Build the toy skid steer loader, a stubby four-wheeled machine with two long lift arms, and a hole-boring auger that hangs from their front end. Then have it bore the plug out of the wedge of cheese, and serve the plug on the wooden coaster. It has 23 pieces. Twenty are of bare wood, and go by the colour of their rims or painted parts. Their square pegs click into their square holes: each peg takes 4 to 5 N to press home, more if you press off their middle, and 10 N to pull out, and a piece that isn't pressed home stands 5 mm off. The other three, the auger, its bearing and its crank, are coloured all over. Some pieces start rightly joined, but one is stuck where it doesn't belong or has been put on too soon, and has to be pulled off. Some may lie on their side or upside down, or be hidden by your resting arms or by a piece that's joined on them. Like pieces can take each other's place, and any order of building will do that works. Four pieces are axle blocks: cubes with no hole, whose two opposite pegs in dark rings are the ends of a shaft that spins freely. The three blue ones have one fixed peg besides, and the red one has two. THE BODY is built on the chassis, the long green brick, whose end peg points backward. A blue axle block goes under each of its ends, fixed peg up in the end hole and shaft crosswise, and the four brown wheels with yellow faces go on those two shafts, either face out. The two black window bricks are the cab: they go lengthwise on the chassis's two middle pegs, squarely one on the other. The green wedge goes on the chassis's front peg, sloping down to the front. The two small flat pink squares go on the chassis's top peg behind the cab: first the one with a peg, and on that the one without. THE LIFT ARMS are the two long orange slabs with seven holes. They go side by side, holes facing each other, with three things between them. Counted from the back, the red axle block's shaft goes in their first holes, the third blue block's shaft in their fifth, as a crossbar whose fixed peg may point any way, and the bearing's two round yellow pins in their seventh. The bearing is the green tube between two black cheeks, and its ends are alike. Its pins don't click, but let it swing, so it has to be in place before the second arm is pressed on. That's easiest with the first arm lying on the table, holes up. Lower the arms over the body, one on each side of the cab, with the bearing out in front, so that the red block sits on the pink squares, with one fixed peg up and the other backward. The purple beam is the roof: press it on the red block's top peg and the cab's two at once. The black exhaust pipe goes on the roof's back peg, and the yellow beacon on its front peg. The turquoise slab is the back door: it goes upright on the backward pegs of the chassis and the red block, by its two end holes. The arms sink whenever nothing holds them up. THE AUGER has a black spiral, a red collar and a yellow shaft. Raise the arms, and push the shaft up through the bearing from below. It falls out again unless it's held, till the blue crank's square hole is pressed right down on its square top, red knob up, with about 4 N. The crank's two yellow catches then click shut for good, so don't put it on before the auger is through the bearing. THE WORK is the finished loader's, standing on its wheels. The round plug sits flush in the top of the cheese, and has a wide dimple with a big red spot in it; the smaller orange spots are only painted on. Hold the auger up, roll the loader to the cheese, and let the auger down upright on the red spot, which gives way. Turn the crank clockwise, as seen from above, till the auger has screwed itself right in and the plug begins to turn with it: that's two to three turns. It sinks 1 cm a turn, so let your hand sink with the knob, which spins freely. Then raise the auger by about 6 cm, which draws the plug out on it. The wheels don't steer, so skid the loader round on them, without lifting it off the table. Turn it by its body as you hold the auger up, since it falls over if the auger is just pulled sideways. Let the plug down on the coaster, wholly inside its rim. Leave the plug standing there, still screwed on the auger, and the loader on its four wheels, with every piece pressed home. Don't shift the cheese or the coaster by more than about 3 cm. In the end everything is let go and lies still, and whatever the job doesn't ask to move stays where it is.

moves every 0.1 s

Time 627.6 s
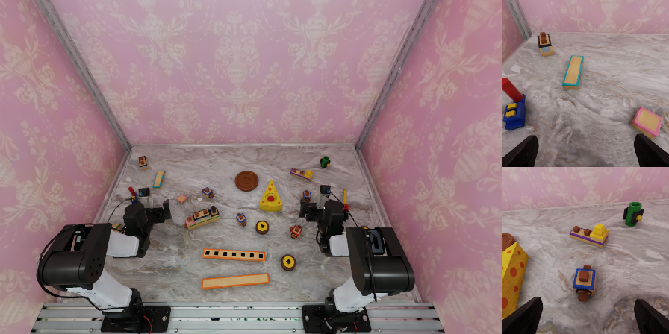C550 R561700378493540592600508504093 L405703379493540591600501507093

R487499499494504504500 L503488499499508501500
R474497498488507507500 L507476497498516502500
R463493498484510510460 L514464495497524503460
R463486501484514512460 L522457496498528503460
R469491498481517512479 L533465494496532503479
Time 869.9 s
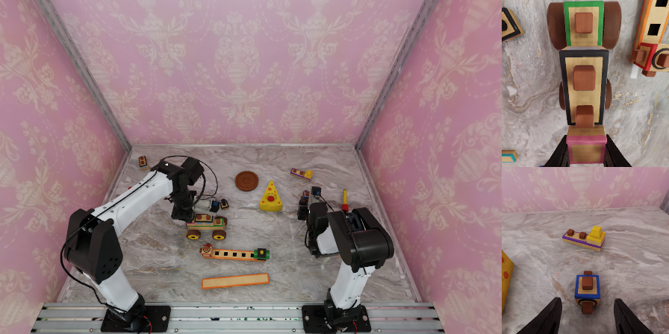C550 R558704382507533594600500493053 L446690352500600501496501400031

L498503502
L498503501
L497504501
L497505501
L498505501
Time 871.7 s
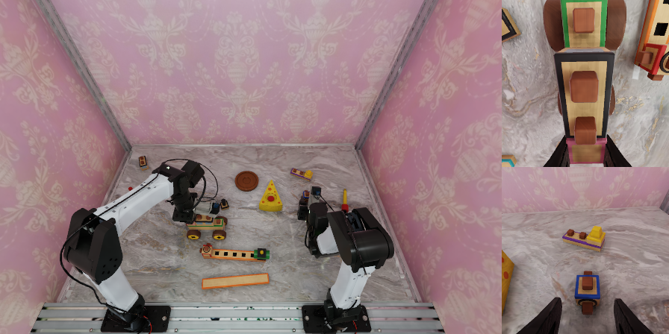C550 R558704382507533594600500493053 L446693353501600501496501400031

L499506499
L499505499
L499504499
L498504499
L498504499
L498504499
L499504499
L499504499
L498504499
L498504499
L498504499
L499504499
R501507507 L499502499499500500514
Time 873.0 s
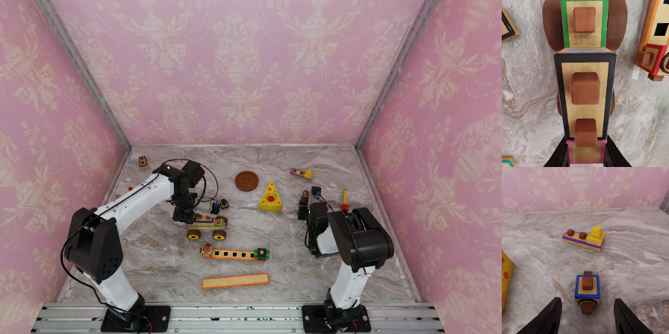C550 R558704382507533594600500493053 L446693353501600501496501400032

R501512513 L500500500500500500500
R500513514 L500499500500500500496
R500516514 L501494503502500499512
R501514512 L501492503503500499518
R502513513 L501492502503500499513
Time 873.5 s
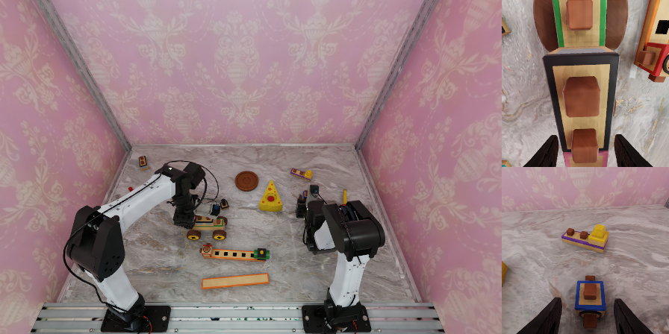C550 R557707386507533594600501493053 L446696352499600499496499400055

R502512511 L501492502
R502511509 L501492502
R502511508 L501492502
R502512508 L501492503
R502513508 L501492502
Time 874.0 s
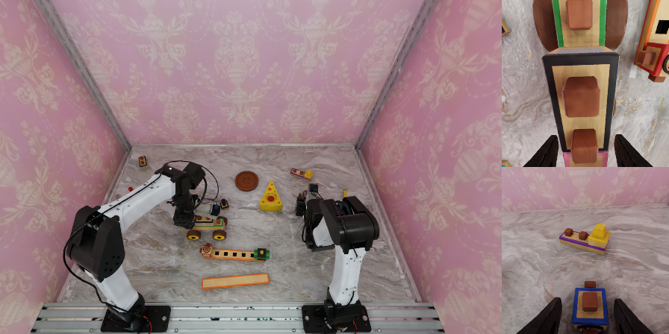C550 R557710389507532594600501493053 L446696352499600499496499400055

R502512506 L501492502
R502510504 L501493502
R502508502 L500495502
R502508502 L500498502
R501508501 L500499502
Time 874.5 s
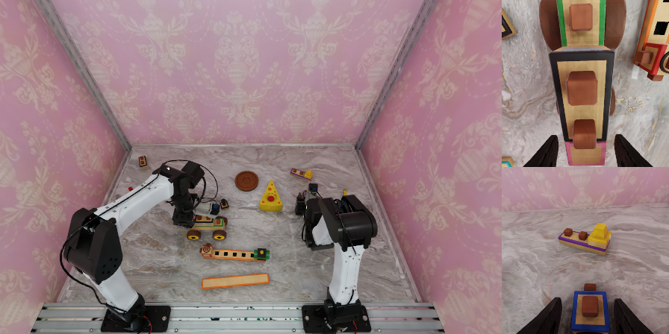C550 R557710390506532594600501493053 L446694352500600501496501400055

R502508501 L501499502
R501507500 L501499502
R501504500
hold
hold
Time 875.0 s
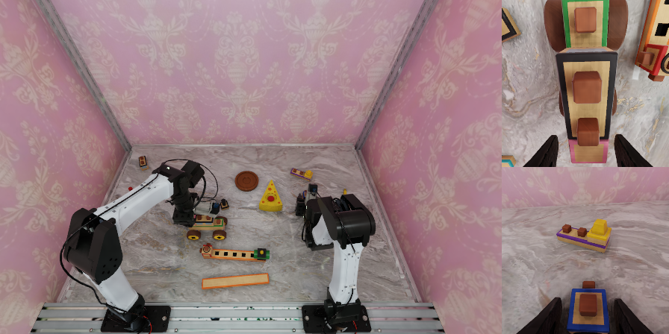C550 R558712390506533594600501493053 L446693353501600501496501400055

hold
hold
R500501500500500500468 L499494500
R500501500500500499468 L499486500
R500501500500500499483 L499480499
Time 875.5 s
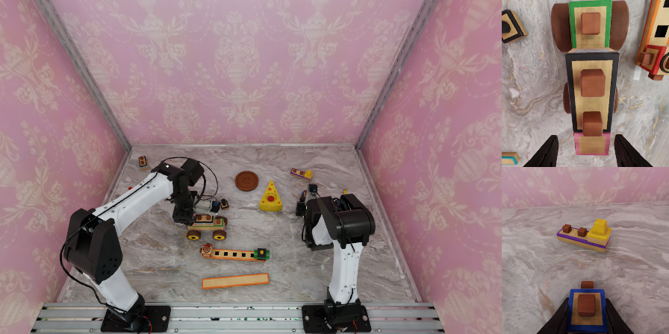C550 R558712391506533594600500493031 L447690354501600503496503400055

R500500500500500500491 L498478497
R500500500500500500491 L497477494497500501500
R500500500500500500491 L496475493496500501500
L483482492496493501500
L469490492495485501500
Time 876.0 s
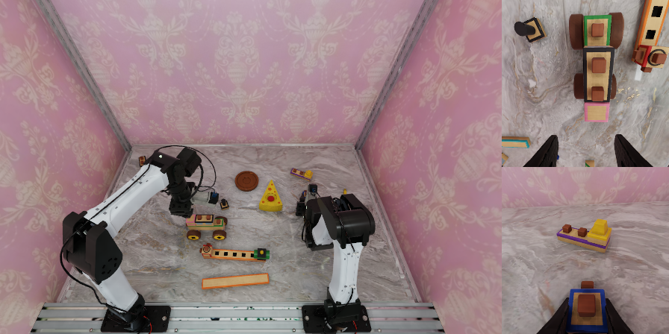C550 R558712391506533594600500493031 L445681355502600504500504400055

R500487500 L457500491495478501500
R500475500 L455503491496475500500
R499466498496500500490 L457506489497475500500
R497460497493500501490 L459509491497476500500
R495464493488500501490 L460512493497476500500
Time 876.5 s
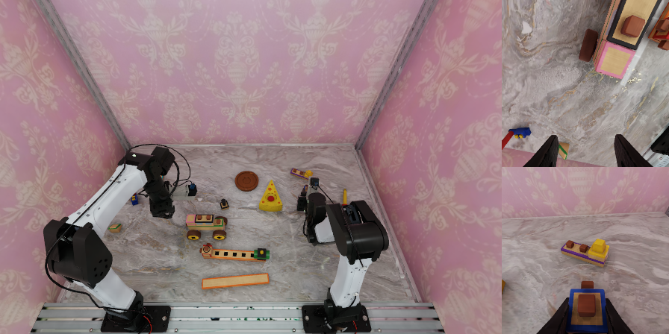C550 R558701391506533594600500493031 L427681354500600502532501405055

R492475489483500501490 L461513495498475499500
R489486481479500501490 L461513497499475499500
R486490476476501501490 L462513497500475499500
R480491471475501501490 L462513498500476499500
R480489468475501501490 L463514498500476499500
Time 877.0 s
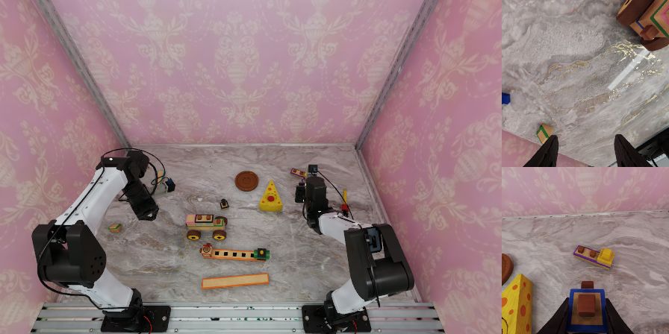C550 R552688389504548588600501495031 L410685354500600500562500421055

R479489464475502501490 L463515499500476499500
R480491460474503501490 L463517498500475499500
R478494456474503500490 L463519498500475499500
R478495454474504500490 L464521499499475499500
R479497452475504499490 L464522500498476499500
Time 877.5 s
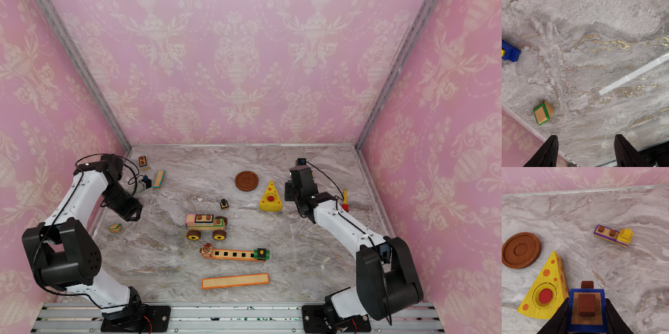C550 R540681380501568573600502497031 L394688354499600502585502447055

R480496452475504499490 L464525500498476498500
R481497451476505499490 L464527500498475498500
R481500452476505498490 L464527500498475498500
R480506451475505497490 L465528500498475498500
R481511451474504496490 L466529500498475498500
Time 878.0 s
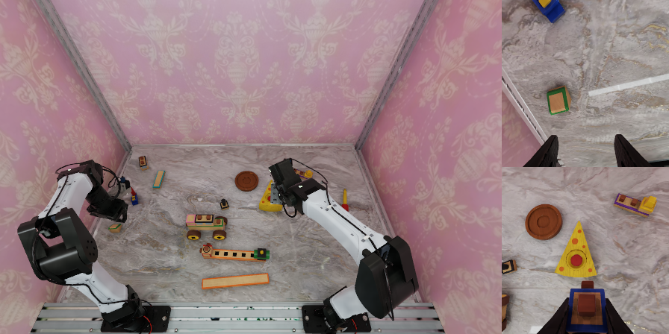C550 R526677368498583556600504497031 L378695354500600501597500477055

R482511450474504496490 L470527501499478498500
R482510450474504497490 L475524503500480499500
R481510450474504498490 L482520504500485499500
R480511450474503498490 L487516504501488499500
R480514449474503497490 L492513503500492499500
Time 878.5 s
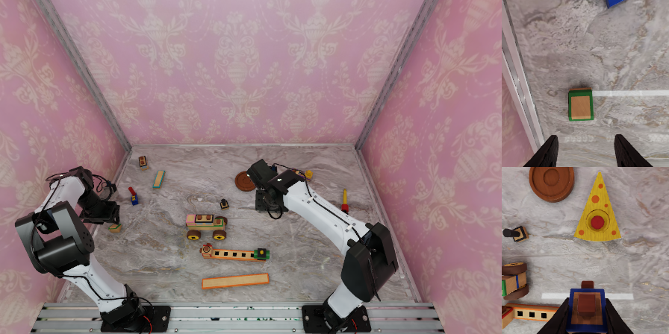C550 R514679356498594534600504496031 L369701354500600500600500499055

R480514449474502497490 L495510503500495499500
R481516449474502497490 L498509502
R482516450475502497490 L499508502
R483518451475503497490 L499507501
R483520452475502496490 L499506501
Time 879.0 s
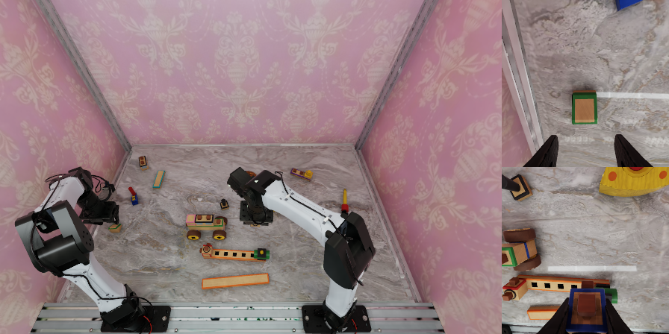C550 R502685344496599510600504495030 L368702355500600500600500502055

R485523454474502496490 L499506501
R486525456474502496490 L500504501
R495517465480502496490
R497516468482501496490
R499514471483501496490
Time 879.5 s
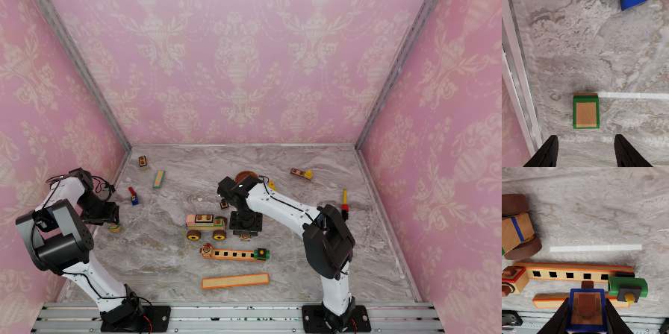C550 R494694336495599491600504494030 L368703355500600500600500503055

R499516471483501496490
R502513474486500496490
R503510477487500496490
R505509478488500496490
R507512478487500495490
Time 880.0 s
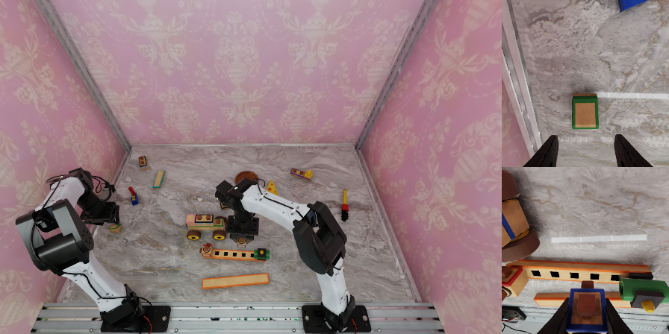C550 R491699334493598482600506493030 L368703355501600500600499503055

R508512479488500494490
R510508480489500494490
R511507480489500494490
R511507481489499494490
R511508481489499494490
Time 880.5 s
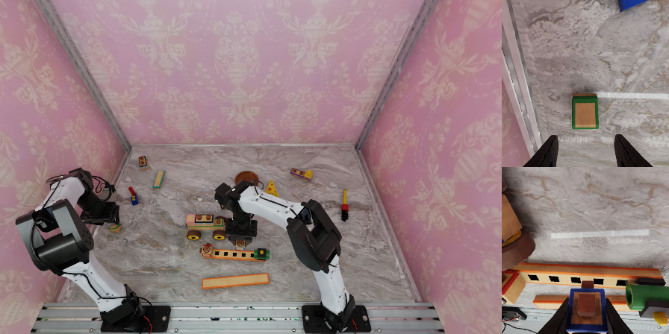C550 R490703332493597476600505492030 L368703355501600500600499503055

R511507481489499494490
R511504481490499495490
R511501482491499495490
R512499482492499495490
R513499482492499494490
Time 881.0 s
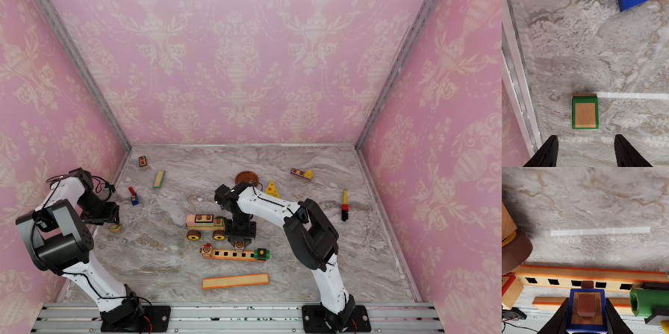C550 R489705332493596474600506493030 L368703355501600500600499503055

R513500482492499494490
R514500482492499494490
R514500483493499494490
R513500485494499494490
R511500488495500495490
R508499493497500496490
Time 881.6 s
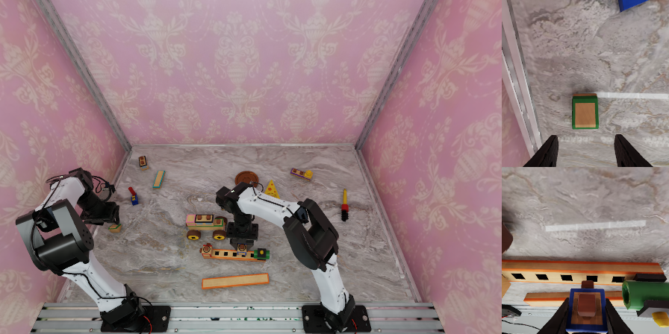C550 R492705329496595469600501493031 L368703355501600500600499503055

R505500496
R502500498
hold
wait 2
R499502500
R499505499
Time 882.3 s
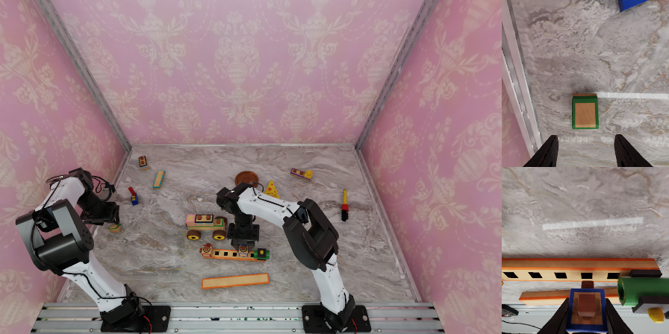C550 R493705328498594467600499493031 L368703355501600500600499503055

R499505499
R497505500
R496503502
R496502502
R496501502
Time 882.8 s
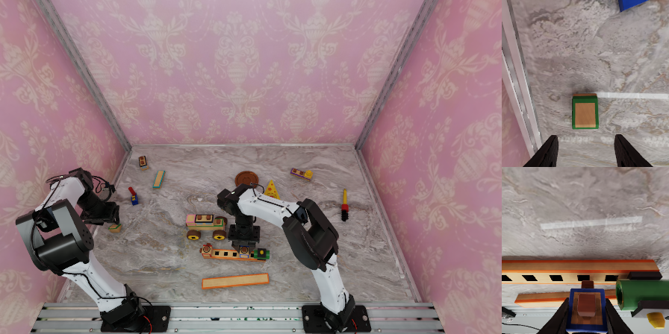C550 R494706327499594467600499493031 L368703355501600500600499503055

R496501502
R496501502
R496501502
R497500501
hold
hold
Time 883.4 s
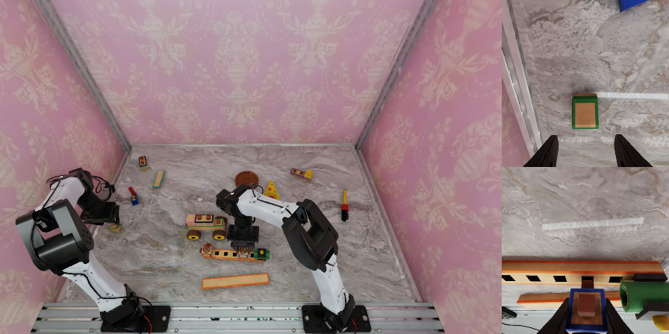C550 R493706327498595468600500493031 L368703355501600500600499503055

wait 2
R501500502
R502501503
R502502503
R502502503
R501502503
R502503502
R502504502
R502504502
R502505502
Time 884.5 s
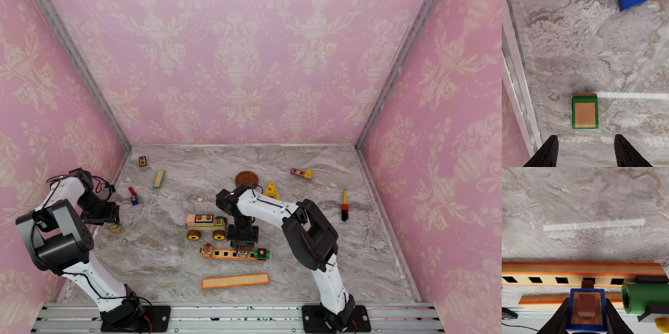C550 R492706328497595468600500493031 L368703355501600500600499503055

R503506501
R503506501
R503505501
R503503501
R503503501
R503503501
R503503501
R502503500
R502503499
R502503500
R502503500
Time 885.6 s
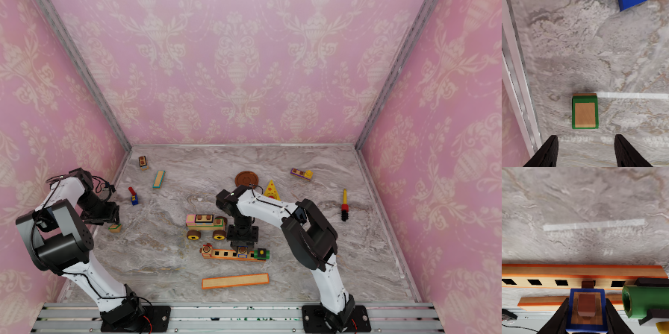C550 R492707328497595468600500493031 L368703355501600500600499503055

R502503500
R502503500
R501503500
R501503500
R500503501
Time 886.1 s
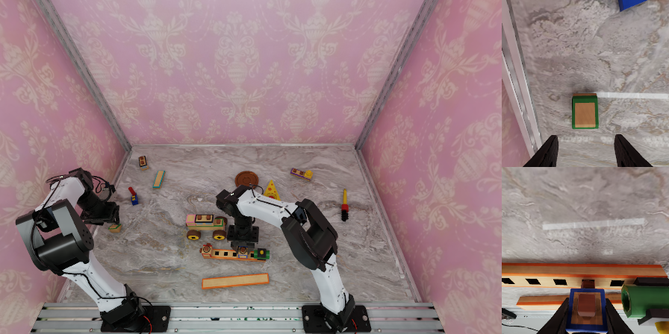C550 R493707327498595468600500493031 L368703355501600500600499503055

R500502500
R500502500
R500503500
R500502500
R500502500
R500502500
R500499500
R500496500
R500495500
R500495500
R500495500
R500495501
R500495500
R500495500
R500495500
R500495501
R498496501
R497496501
R497496502
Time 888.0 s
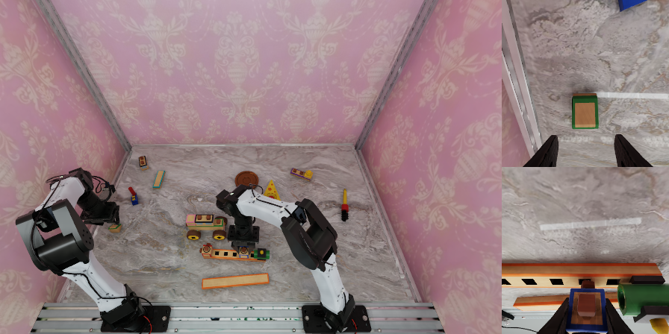C550 R493707327499595468600498494031 L368703355501600500600499503055

R497497501
R498498501
R499498500
R499498500
R499498500
R499498500
hold
R499498500
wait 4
R499497500500496501490
R500495500499492500490
R500495500499485500490
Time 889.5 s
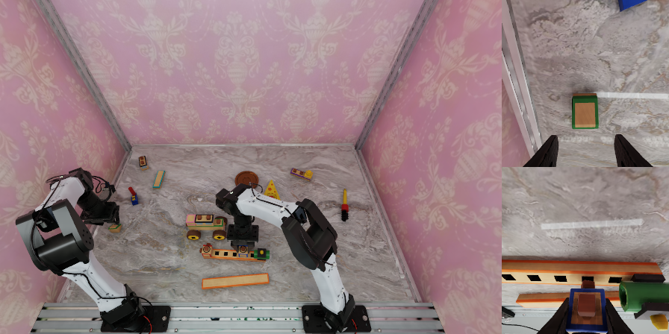C550 R492705328498595468600501497031 L368703355501600500600499503055

R500496500498479499490
R503503498497478498490
R506510497496478496490
R507513494497484495490
R506512495498489495490
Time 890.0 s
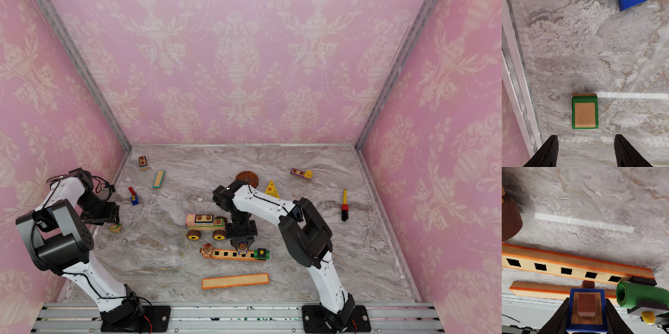C550 R492703329502594467599503516031 L368703355501600500600499503055

R505509496499493495490
R505509497499495495490
R504509497499496495490
R503509497499496496490
R503508497499497496490
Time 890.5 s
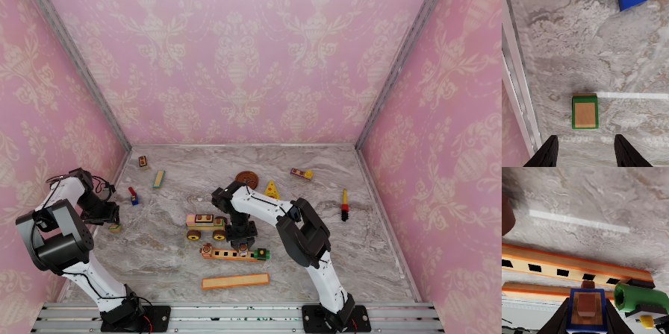C550 R492705328506594467598501520031 L368703355501600500600499503055

R502504498499498497490
R502501499
hold
hold
hold
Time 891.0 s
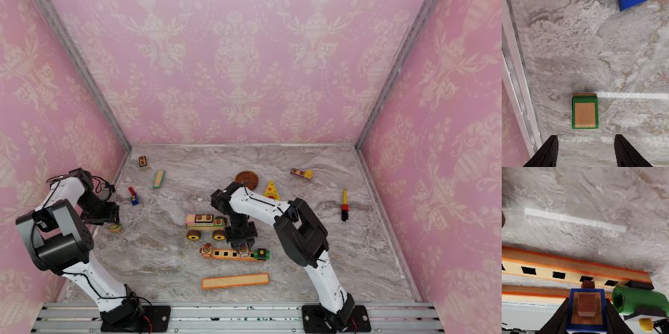C550 R493706328508594466598499521031 L368703355501600500600499503055

hold
R499500499
R498500498
R498501498
R498502498
R499502499
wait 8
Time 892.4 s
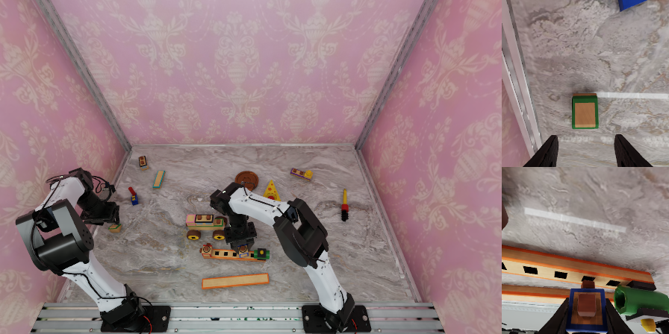C550 R492706328508594467598499522031 L368703355501600500600499503055

hold
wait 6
R500501500
hold
R500502500
R500503500
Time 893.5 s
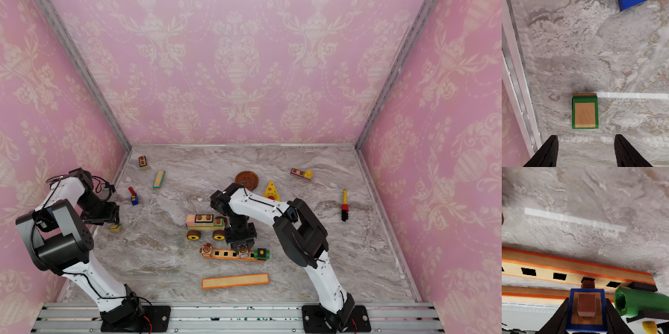C550 R493707327508594466598499521031 L368703355501600500600499503055

R500503500
R500504501
R499504501
R500504501
R500503500
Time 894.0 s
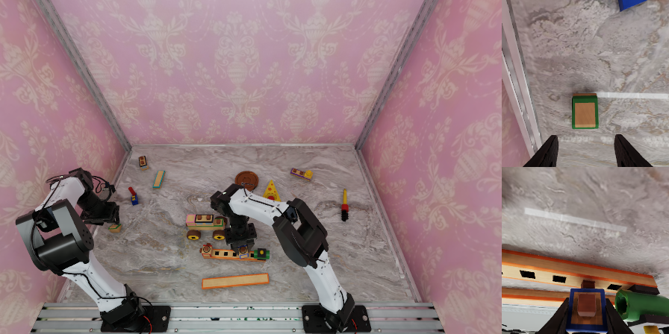C550 R493707327508594466598499521031 L368703355501600500600499503055

R500502501
hold
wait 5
R500502501
R500506501
R500508501499499500490
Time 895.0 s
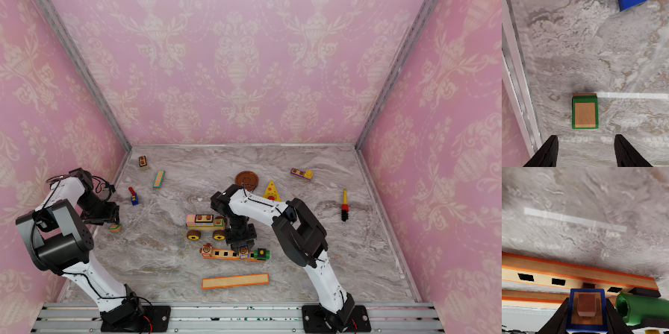C550 R492708327508594466598499521031 L368703355501600500600499503055

R500511501
R501511502
R501511502
R500510501
R500510501
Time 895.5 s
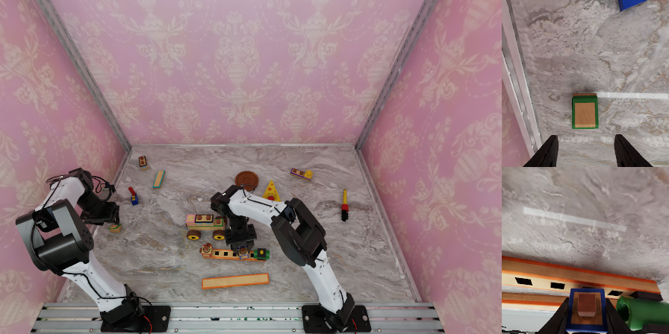C550 R492709327509593465598499521031 L368703355501600500600499503055

R500509501
R500509501
R500509501
R500508501
R500506501
R500506501
R500506500
R500506500
R500506501
R500506501
R500506501
R500506500
R500506501
R500506501
R500504501 L500515500
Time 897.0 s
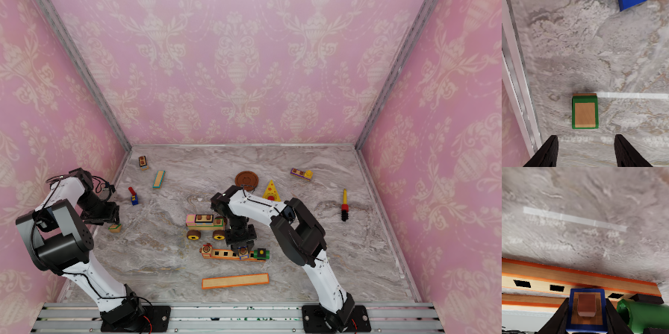C550 R492710327509593465598499522031 L368704355501600500600499503055

R500501500 L500529500
R501501501500508500490 L500533500
R501501502500515500490 L498529504
R501501502500521501490 L496517507503500502500
R501501501500524501490 L495508508503500502500
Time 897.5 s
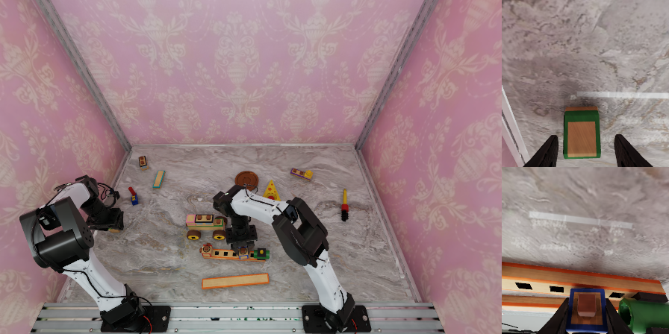C550 R492710327504593464599500511031 L369712354502600499600498503055

R500501501501520500490 L496505505
R500501501501516499490 L497503504
R501501501501510499490 L498503503
R501501501501507499490 L499503502
R501501501501504500490 L499503502
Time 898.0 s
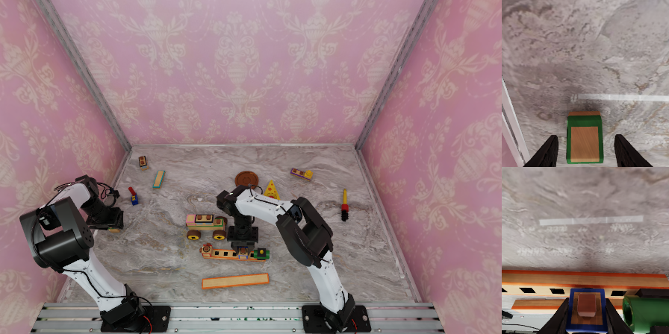C550 R492710327499593464600500496031 L368712355501600501600499503055

R501501501501503500490 L499503501
R501501501501502500514 L500503500
hold
R501500501501502500496
R500496502501502500486
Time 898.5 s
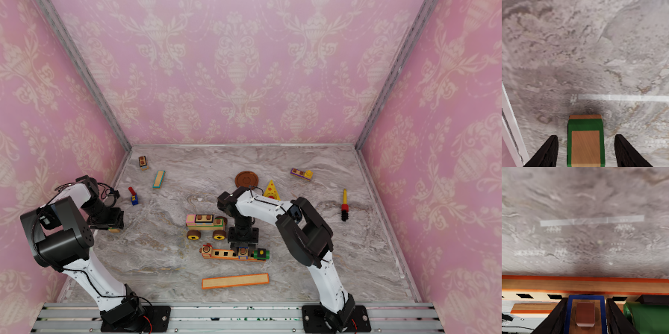C550 R493711327498593464600500495034 L368713355501600501600499503055

R500495501501501500492
R501495501
R501495501
R501495501
R501496501501500500511
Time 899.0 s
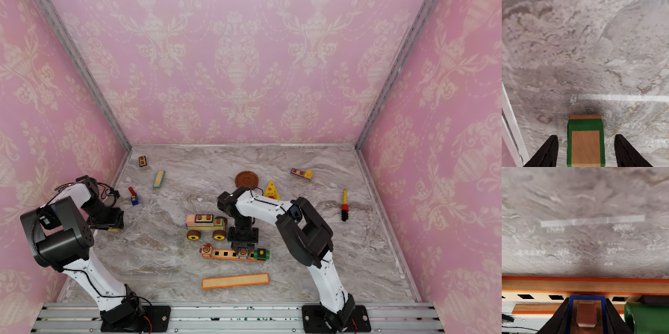C550 R492711327498593464600500494033 L368713355501600501600499503055

R500496501501500500511
R501496501501500500507
R500496501
R500496501
R499496501
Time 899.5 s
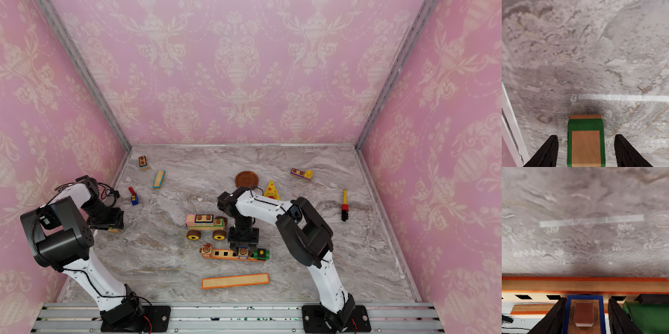C550 R493711327499593464600499494042 L368713355500600500600500503055

R499496501
R499497501
R499498501
hold
R499490503
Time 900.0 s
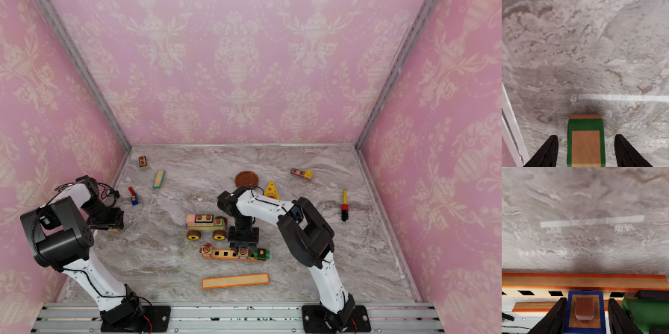C550 R493710327498594465600500494042 L368713355500600500600500503055

R499481505
R500472506
R502470505
R505469503
R505470502498499498500
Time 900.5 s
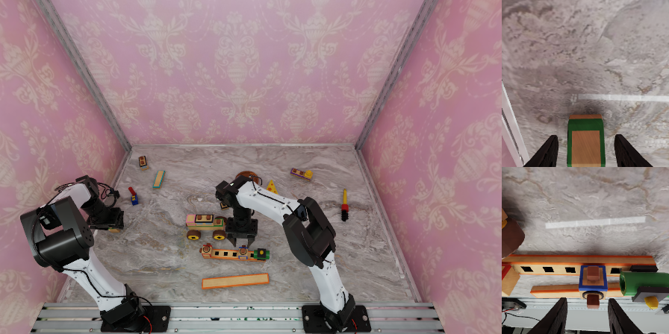C550 R491699331496594466600501492042 L368713355500600500600500503055

R506470502497499498500
R506471502497498498500
R514474501503494499500
R521478500509491500500
R528481500515487500500
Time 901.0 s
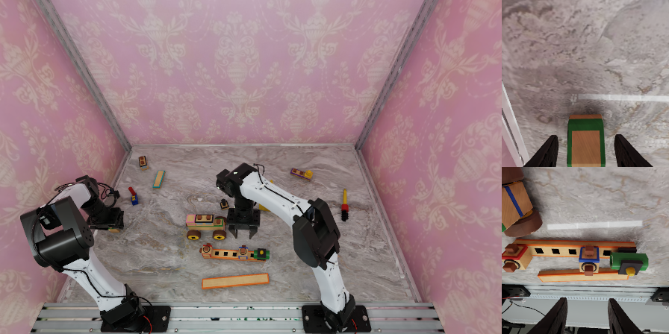C550 R494687333496596472600503496042 L368713355500600500600500503055

R530481502518486502500
R529485507521485504500
R528490510522485504500
R527494513522485504500
R525493515523484504500
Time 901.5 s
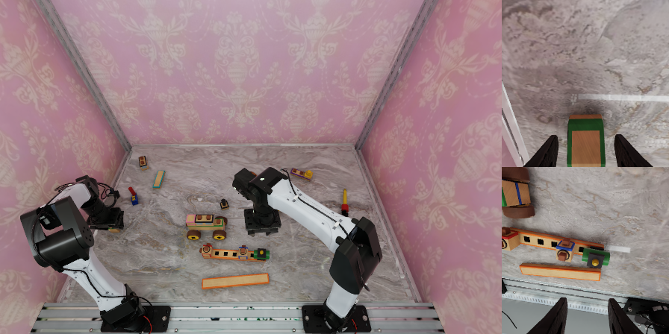C550 R508678331494600495599507512042 L368713355500600500600500503055

R525494516524484504500
R525493516524484504500
R524493515524483504500
R523492516524483504500
R512497516518487503500
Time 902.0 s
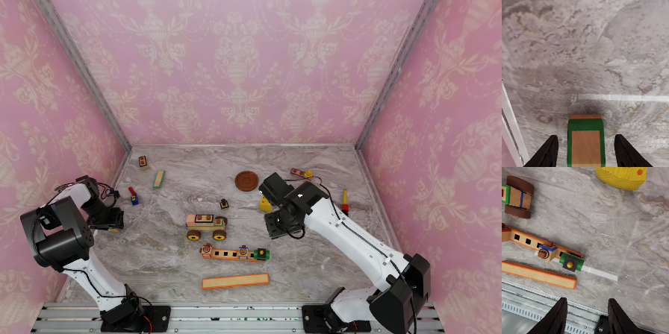C550 R521673332487597519595507530042 L368713355500600500600500503055

R510497516517488502500
R508498516516488502500
R510500514515489502500
R505498513512491502500
R501497514512492502500
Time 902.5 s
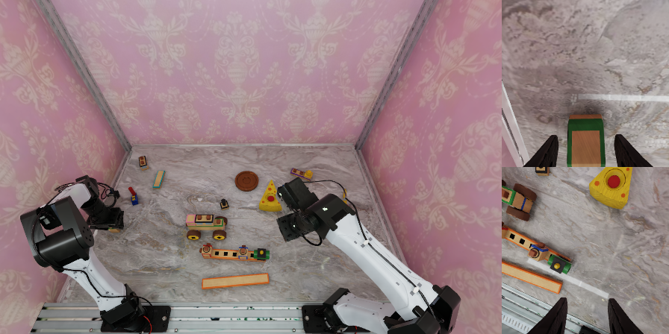C550 R528670333482593532592504540042 L368713355500600500600500503055

R499500514510492502500
R501501513509493502500
R501499512509493502500
R497499512508494502500
R496500511508494502500
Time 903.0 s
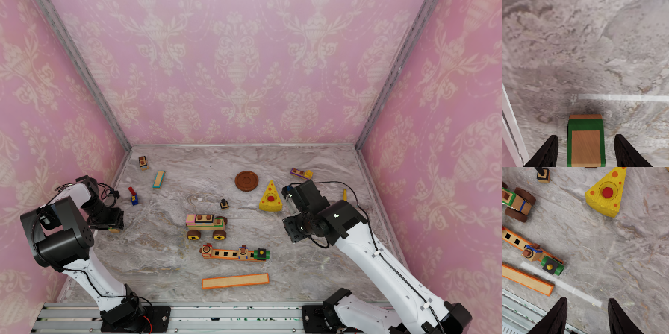C550 R531669334480590539590501544042 L368713355500600500600499503055

R496500512507494503500
R496501512506495503500
R494500512506495503500
R492501511505495503500
R491502510504496502500
